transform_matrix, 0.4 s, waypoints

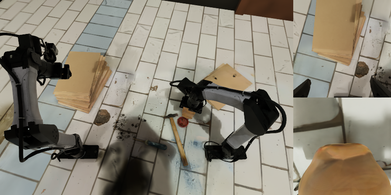R 227 -211 68, 12 -5 -99, -35 -94 1, 70. L 278 425 317, 46 0 -89, 1 -100 1, 92. Camera -199 27 932, 50 0 -86, 0 -100 0
right matrix: 0.930 -0.349 0.116 0.227 -0.345 -0.937 -0.054 -0.211 0.127 0.010 -0.992 0.068; gripper: 0.070
left matrix: 0.889 0.010 0.458 0.278 0.012 -1.000 -0.001 0.425 0.458 0.007 -0.889 0.317; gripper: 0.092

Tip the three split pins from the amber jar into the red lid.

right matrix: 0.914 -0.349 0.207 0.223 -0.337 -0.937 -0.092 -0.209 0.226 0.015 -0.974 0.067; gripper: 0.064
left matrix: 0.889 0.010 0.458 0.279 0.012 -1.000 -0.001 0.425 0.458 0.007 -0.889 0.317
